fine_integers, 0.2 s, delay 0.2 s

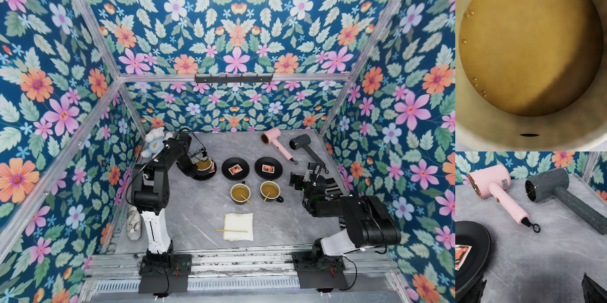R 369 -323 80, 91 -10 -41, -12 -99 -3, 96. L 390 237 76, 6 -14 -99, -75 -66 5, 19. Camera -126 67 876, 64 -2 -77, -2 -100 0
36874,-32283,8016,25998,-1907,16843,9620,38999,23663,7583,27644,-12452,1675,1930

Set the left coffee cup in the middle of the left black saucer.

36877,-32284,8029,25994,-1910,16850,9620,41303,23977,7259,28142,-11799,3013,0
